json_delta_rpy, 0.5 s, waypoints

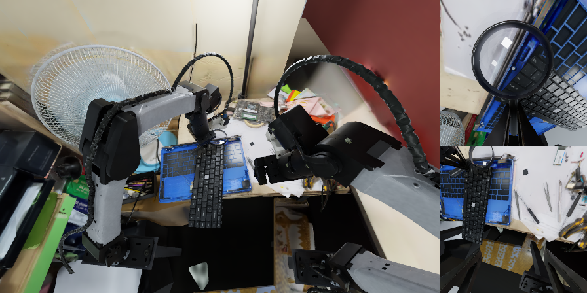R 219 -128 163, 25 21 -95, 27 -95 -14, 93. L 372 94 40, -4 -3 -100, -78 -62 5, 13. Camera 17 -15 623, 51 7 -86, 7 -100 -4

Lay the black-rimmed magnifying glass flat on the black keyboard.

{"right": {"rotation": {"roll": 0.1, "pitch": -0.1, "yaw": 0.0}}, "left": {"position": {"x": -89.1, "y": -12.3, "z": 9.1}, "rotation": {"roll": -3.4, "pitch": -3.8, "yaw": 23.8}, "grip": 0.00}}
